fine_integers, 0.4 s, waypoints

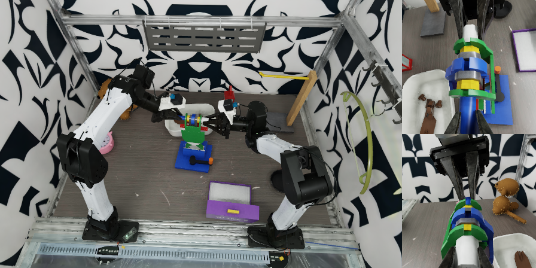R 348 -39 258, 11 99 -4, 99 -11 0, 20. L 357 65 269, 5 -76 -65, -97 11 -20, 15. Camera -169 -36 925, 56 2 -82, 4 -100 0
34757,-3871,25823,-13173,-11800,-12650,2048,35719,6478,26859,15748,-19235,9314,1546

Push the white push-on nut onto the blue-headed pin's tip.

34772,-3532,25869,-13260,-11741,-12727,3760,35567,6186,26847,15636,-19295,9264,3358
